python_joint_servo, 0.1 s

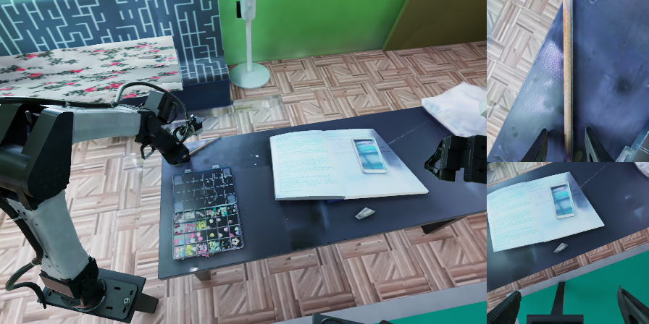R joints -13 78 100 -85 -6 -11, 279 -357 316, 46 0 -89, 0 -100 0, 92. L joints -7 113 70 -28 12 32, 410 225 15, 28 -24 -93, -65 -76 0, 34. Camera -3 -44 674, 54 10 -84, 18 -98 0
right.servo_j([-0.230, 1.367, 1.744, -1.480, -0.100, -0.198])
right.gripper.move(0.092)
left.servo_j([-0.125, 1.980, 1.215, -0.496, 0.214, 0.554])
left.gripper.move(0.034)

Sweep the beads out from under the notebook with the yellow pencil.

left.servo_j([-0.131, 1.987, 1.227, -0.516, 0.211, 0.547])
left.gripper.move(0.000)
